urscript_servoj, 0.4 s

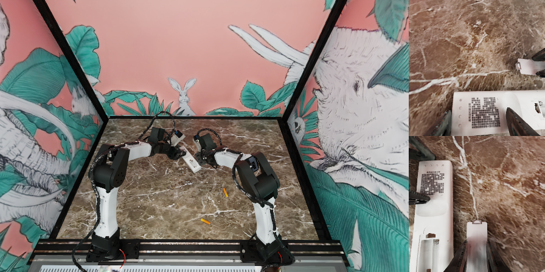R joints 32 117 77 -12 1 -2, 437 -37 34, 51 30 -81, 54 -84 2, 24. L joints -20 125 79 -5 33 22, 476 73 27, 36 -67 -65, -80 -58 16, 65. Camera -119 -57 880, 63 0 -77, 1 -100 0
servoj([0.5552, 2.0491, 1.3383, -0.2172, 0.0122, -0.0337]) # right
rq_move(188) # right
servoj([-0.3425, 2.1848, 1.3790, -0.0818, 0.5751, 0.3890]) # left
rq_move(73) # left

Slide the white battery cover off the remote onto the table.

servoj([0.5186, 2.0844, 1.3685, -0.2027, -0.0395, -0.0814]) # right
rq_move(201) # right
rq_move(76) # left
